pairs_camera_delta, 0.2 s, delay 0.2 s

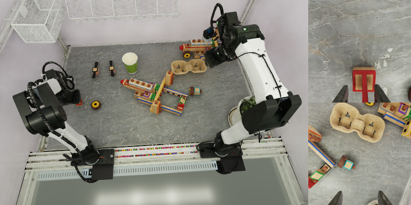R 254 -183 747, -5 7 100, 90 -42 7, 45. L -429 -8 929, -1 24 97, 99 -13 4, 32. Camera 844, -2 -47 -88

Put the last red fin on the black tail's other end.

R: position x=+0 y=+0 z=+0 grip=+1 | L: position x=+3 y=-1 z=+4 rotation rx=-0.2 ry=+0.5 rz=-0.1 grip=-1
